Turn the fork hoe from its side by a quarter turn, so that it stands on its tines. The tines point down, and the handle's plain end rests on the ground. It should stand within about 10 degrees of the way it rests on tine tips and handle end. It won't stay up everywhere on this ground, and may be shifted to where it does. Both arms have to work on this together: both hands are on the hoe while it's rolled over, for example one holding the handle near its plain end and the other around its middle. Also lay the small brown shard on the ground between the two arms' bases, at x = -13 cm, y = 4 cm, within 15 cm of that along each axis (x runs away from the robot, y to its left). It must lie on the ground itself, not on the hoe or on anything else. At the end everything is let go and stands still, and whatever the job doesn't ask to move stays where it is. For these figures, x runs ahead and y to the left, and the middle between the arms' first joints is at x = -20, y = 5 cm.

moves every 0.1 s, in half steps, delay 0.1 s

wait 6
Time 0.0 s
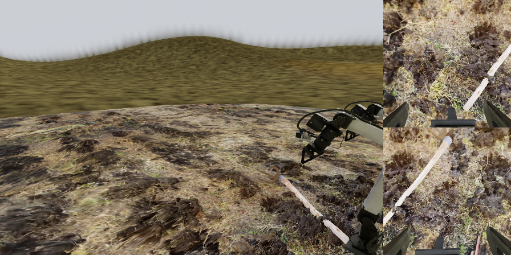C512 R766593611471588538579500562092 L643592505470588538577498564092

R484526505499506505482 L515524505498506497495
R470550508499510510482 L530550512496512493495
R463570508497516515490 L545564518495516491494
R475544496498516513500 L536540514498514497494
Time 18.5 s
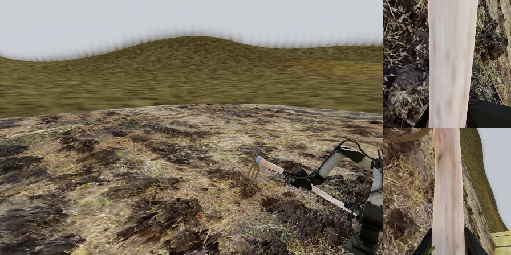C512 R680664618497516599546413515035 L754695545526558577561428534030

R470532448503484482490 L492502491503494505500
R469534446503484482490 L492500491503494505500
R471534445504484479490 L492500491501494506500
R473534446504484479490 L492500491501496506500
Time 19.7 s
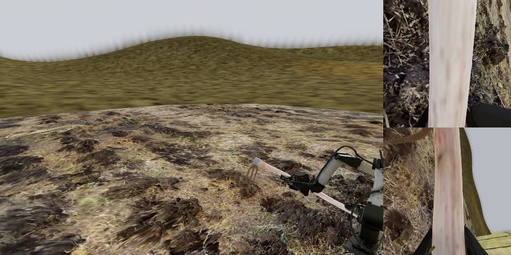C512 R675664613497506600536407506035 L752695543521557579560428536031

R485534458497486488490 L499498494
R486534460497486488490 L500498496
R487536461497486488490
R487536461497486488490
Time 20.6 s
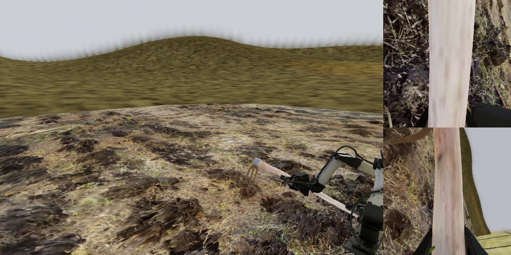C512 R675664613497506600536407506035 L752695543518558580561430537031

R496526481495484491490 L504504502
R498524480496484489505 L504504502
R499524482496486489500 L504504502
R497522483496486489514 L504504502
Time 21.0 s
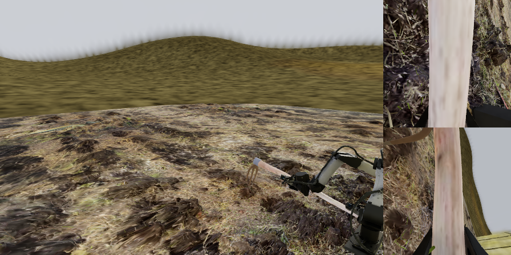C512 R675664613497506600537407507035 L752695543518558580561430537031

R497520483496486489505 L504504502
R498514485496488489510 L503504501
R498508489497490490505 L505502501
R498506489498490492515 L505502501
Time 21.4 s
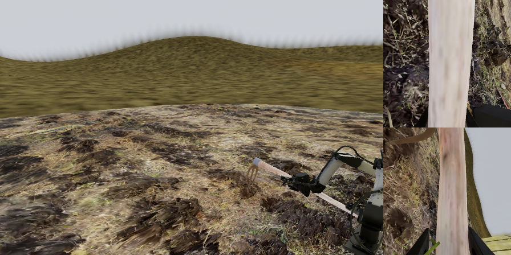C512 R675665612495507600534406508047 L752695543518558580561430537031

R497500490499492494511 L505502501
R498494492499492494515 L503502501498502501509
R499490498498494497511 L503504501
R501488502499496498515 L502504499497502499514
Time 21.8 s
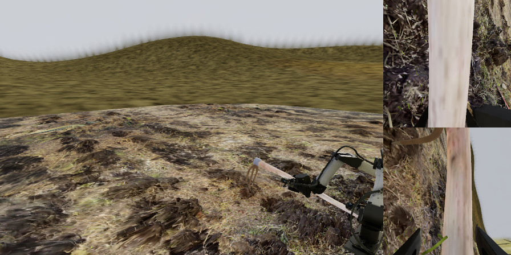C512 R674667611492508599531405510069 L752695543517558579562431537031

R501484502500496500511
R502482503500496500505 L503500501499502498494
R502482503 L503498501499502498494
R502480503 L503498501501502497494
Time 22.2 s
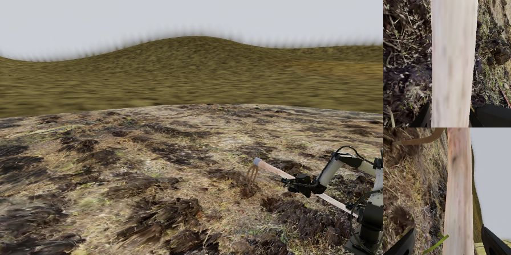C512 R675667611492508599531405510079 L752696543517559579563432537036

R500476504
R501474506
R501472506
R500470504 L502500499498500497518
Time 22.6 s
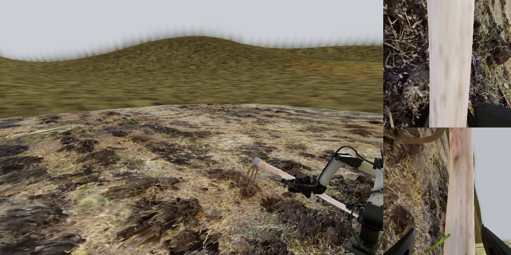C512 R675667610491508599529405510079 L752696543517559579563432537033

R499466505 L502500499498500497518
R499464505 L503498501498500497529
R499462505 L503498501500500496521
R499462505 L501498502500500496510
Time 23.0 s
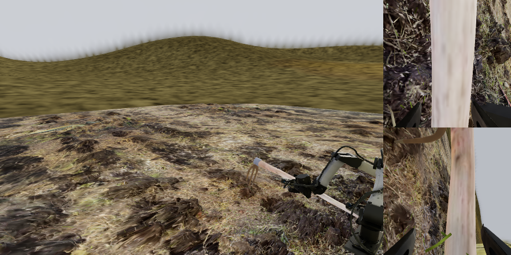C512 R675667610491508599529405510079 L752696542518560578564432537065

R498462504 L502496503
R498460504 L505496504
R498460504 L503496505
R496462505 L503496505
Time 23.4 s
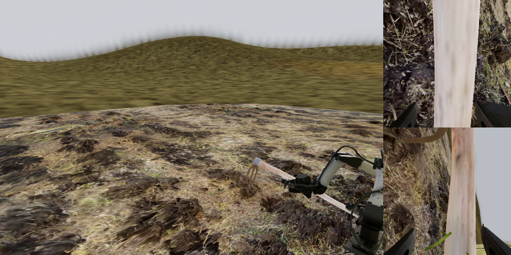C512 R675667610491508599528405511079 L751696542518560578564433537070

R498466504 L503496505
R498468504 L503496505
R498472504 L503496505
R499478505 L503496505
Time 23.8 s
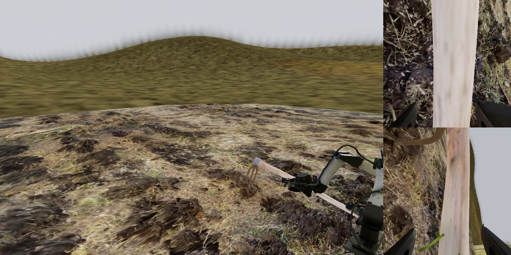C512 R675665610490508599529405511079 L752696542518560578564432537070

R500482504 L500498504
R500482504 L500498504
R500482504 L500498504
R500482504 L500498504
R500482504 L500498504
R499482505 L500498504
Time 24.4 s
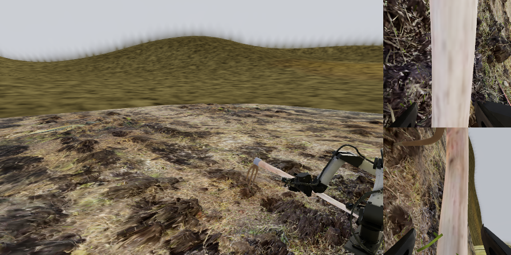C512 R675665610490508599529405511079 L752696542519560578564432537070

R500484504 L500498504
R500486504 L502498503
R500486504 L502498503
R500486504 L502498503
R500486504 L502498503
R500486504 L502498503
R500488504 L502498503
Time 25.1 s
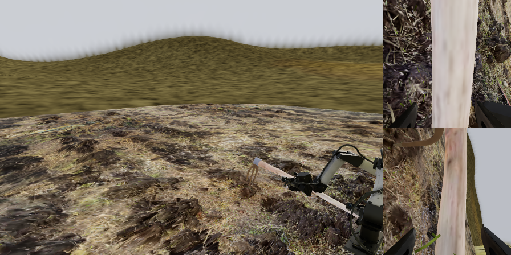C512 R674664610489508599529405511079 L752696542519560578563432537070

R500492504 L502498503
R500498504 L502498503
L502498503
hold
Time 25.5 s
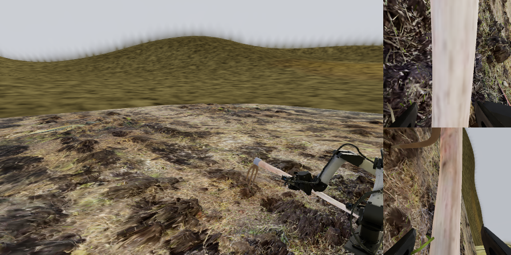C512 R674662611489508599530405511079 L752696542519560578563432537070

L501498502
L501498502
hold
hold
R500502493493498504512 L501494497500498500522
